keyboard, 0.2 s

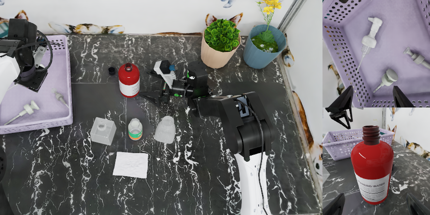R 4 790 498, -97 15 21, 21 4 98, 92. L -359 723 457, -33 89 31, 88 40 -24, 58. Camera 858, 6 89 46, 100 -7 0

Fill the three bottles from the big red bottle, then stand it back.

R> d17 r12 s2 L> x1
